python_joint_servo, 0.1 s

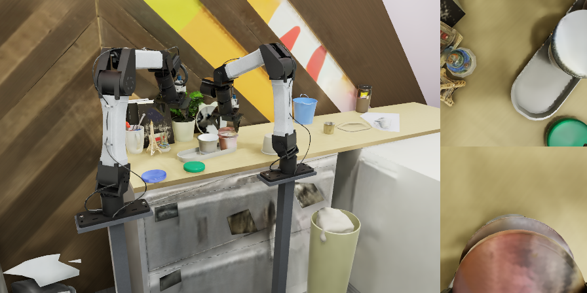R joints 23 96 71 -60 16 73, 309 -228 97, 19 -23 -96, -77 -64 0, 81. L joints -45 101 94 -56 0 0, 303 3 189, 32 -32 -89, -71 -70 0, 91. Camera -939 439 555, 83 -42 -36, -45 -89 0
right.servo_j([0.410, 1.679, 1.247, -1.055, 0.286, 1.269])
right.gripper.move(0.081)
left.servo_j([-0.792, 1.769, 1.646, -0.983, -0.003, 0.002])
left.gripper.move(0.091)

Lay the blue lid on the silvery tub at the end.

right.servo_j([0.404, 1.690, 1.249, -1.054, 0.283, 1.264])
right.gripper.move(0.060)
left.gripper.move(0.092)
